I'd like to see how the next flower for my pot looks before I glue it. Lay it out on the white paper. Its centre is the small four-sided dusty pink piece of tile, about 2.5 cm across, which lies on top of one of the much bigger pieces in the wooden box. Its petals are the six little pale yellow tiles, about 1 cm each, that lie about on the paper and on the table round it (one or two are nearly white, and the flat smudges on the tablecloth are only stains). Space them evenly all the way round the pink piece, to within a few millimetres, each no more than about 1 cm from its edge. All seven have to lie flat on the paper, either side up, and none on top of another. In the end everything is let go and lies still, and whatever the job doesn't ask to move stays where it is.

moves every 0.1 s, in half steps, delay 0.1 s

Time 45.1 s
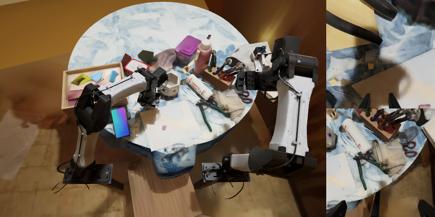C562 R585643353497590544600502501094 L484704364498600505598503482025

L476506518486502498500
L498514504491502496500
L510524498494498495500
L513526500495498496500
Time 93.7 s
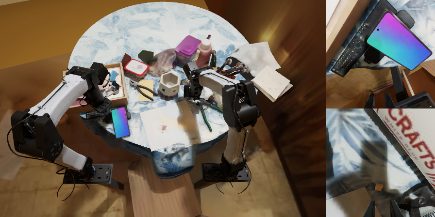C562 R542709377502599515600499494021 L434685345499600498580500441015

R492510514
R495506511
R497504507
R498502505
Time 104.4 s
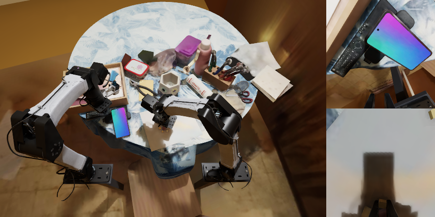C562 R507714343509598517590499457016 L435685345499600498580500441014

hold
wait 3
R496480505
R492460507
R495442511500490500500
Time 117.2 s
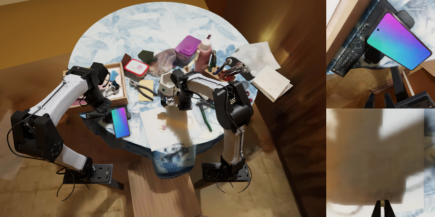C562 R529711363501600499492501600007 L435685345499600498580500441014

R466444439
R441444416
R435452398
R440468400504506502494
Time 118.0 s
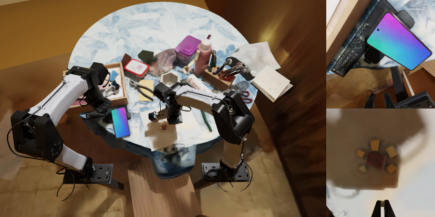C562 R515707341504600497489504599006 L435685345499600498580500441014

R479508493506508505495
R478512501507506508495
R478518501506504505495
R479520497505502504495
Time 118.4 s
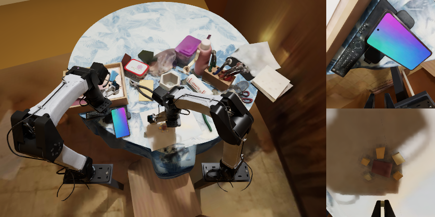C562 R514709339503600498492503600006 L435685345499600498580500441014

R481520498
R484514497
R486508498
R486502498
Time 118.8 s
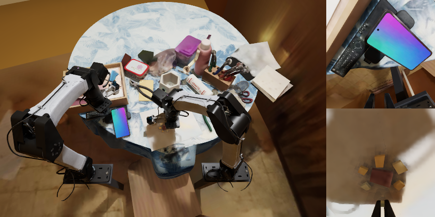C562 R513712339502600498492502600006 L435685345499600498580500441014

R488500497
R489500495
R492500494
R492500494
R492500494
R491498496
R491498496
R494498495
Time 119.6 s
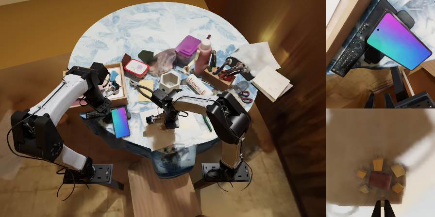C562 R512713339502600499492501600006 L435685345499600498580500441014

R493498497
R493498497
R493498497
R495498498
R495498498
R495498498
R496498498
R496498498
R496498500
R496498498
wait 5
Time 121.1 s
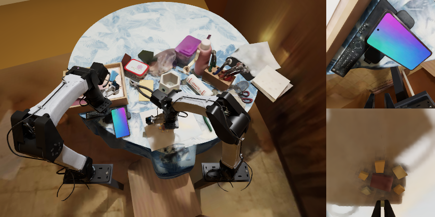C562 R511713339501600499492501600006 L435685345499600498580500441014

hold
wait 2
R499502502
R497506503
R497510503
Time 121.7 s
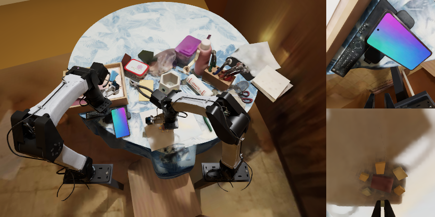C562 R511713339501600499492501600006 L435685345499600498580500441014

R497512501
R498512499
R500510500
R500508500
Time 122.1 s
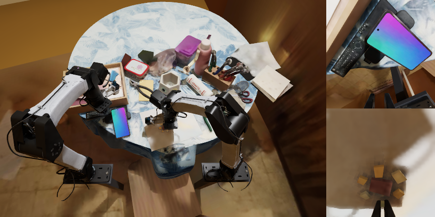C562 R510714339501600500492500600006 L435685345499600498580500441014

R502506501
R503506499
R503506499
R503506499
R502504501
R502504501
R503504499
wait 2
R502502501501500498514
R502502501500500500509
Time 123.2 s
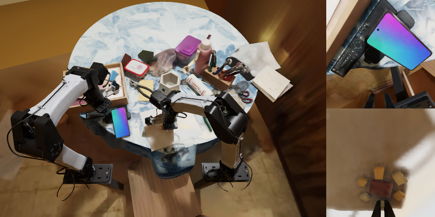C562 R510714339501600500492501600007 L435685345499600498580500441014

R502502501500500500507
hold
hold
hold
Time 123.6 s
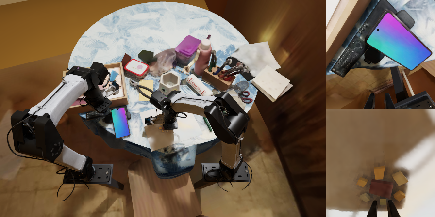C562 R510714339501600500492500600015 L435685345499600498580500441014

hold
R496482505
R492462507
R496444509500510500500
R503434508500520500500
R526436505498546499530
R544432505500568500530
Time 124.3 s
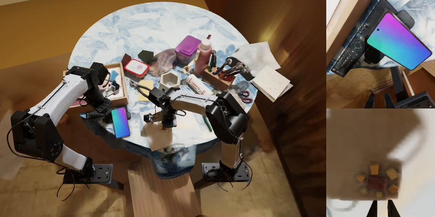C562 R510710340501600499497501600022 L435685345499600498580500441014

R559430509502586501516
R570436514504596502500
R581448511502600501500
R586458504498602499500
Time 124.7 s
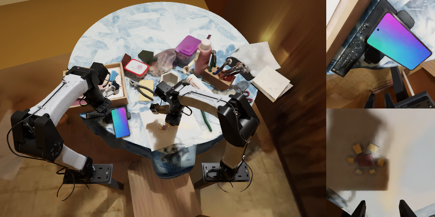C562 R517702342501600500535500594045 L435685345499600498580500441014

R583460505498604499500
R581458506500604500500
R571460504502600501500
R564464500502598501500
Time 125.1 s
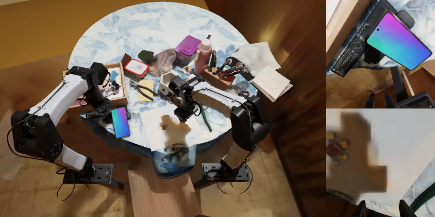C562 R530698343501600499577500564045 L435685345499600498580500441014

R547470499500578500500
R534476498500562500500
R521482497500538500500
R512482497502524501500
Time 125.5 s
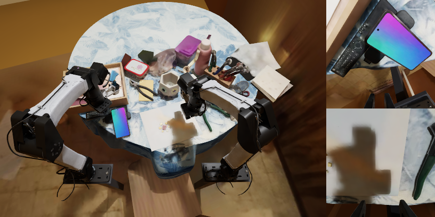C562 R537696344502600498595499532045 L435685345499600498580500441014

R510482498504512502500
R510482498504508502500
R508482497504506502500
R507482499504504502500
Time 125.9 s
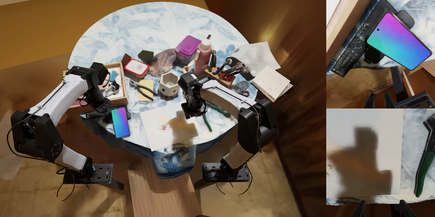C562 R537696344502600498596499527045 L435685345499600498580500441014

R507482499
R507482499
R507482499
R507482499
R507486499
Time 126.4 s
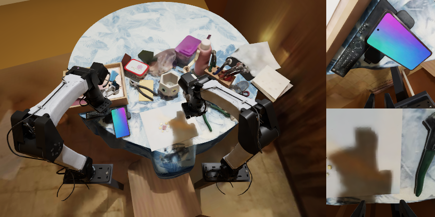C562 R537695344501600498597499526045 L435685345499600498580500441014

R504492500
hold
hold
hold
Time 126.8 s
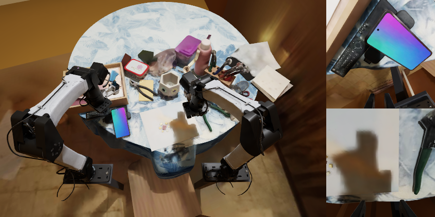C562 R538694343501600499597499525045 L435685345499600498580500441014

hold
hold
hold
hold
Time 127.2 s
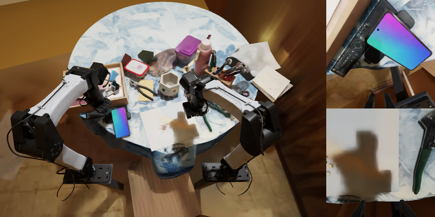C562 R538694343501600499597499525045 L435685345499600498580500441014

hold
hold
hold
hold
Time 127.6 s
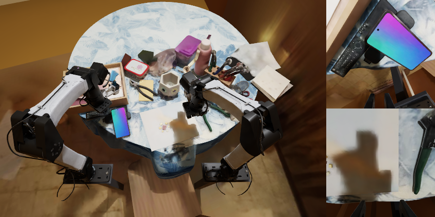C562 R538694343501600499597499525045 L435685345499600498580500441014

hold
hold
hold
hold
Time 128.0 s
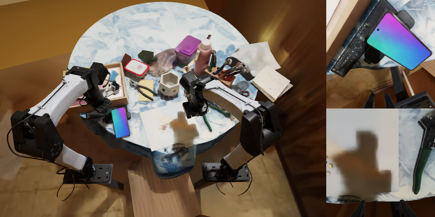C562 R538694343501600499597499525045 L435685345499600498580500441014

done
